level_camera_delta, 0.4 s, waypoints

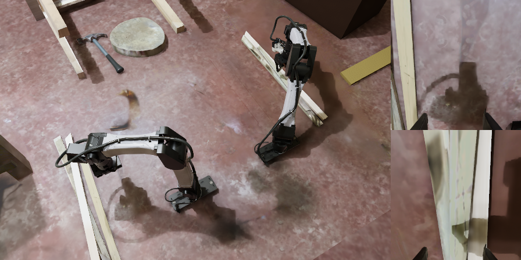R 440 1222 1061, -2 100 -1, 91 3 42, 49. L -329 1125 475, -6 99 16, 88 -2 48, 50. Camera 1292, 0 87 50, 100 0 0

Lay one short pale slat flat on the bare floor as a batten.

R502528512502501497499 L466530464492504499499
